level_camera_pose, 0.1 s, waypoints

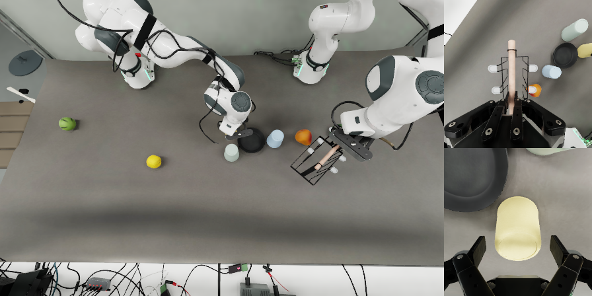R 16 860 437, -7 96 25, -97 -1 -25, 88. L 415 673 243, -1 100 0, -69 0 73, 15. Camera 936, -4 94 34, 100 4 0
R504715359493596525403499475088 L604668311499600500431500573015

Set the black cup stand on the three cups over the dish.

R491705358493597525403500475088 L579660325501600501459499591000
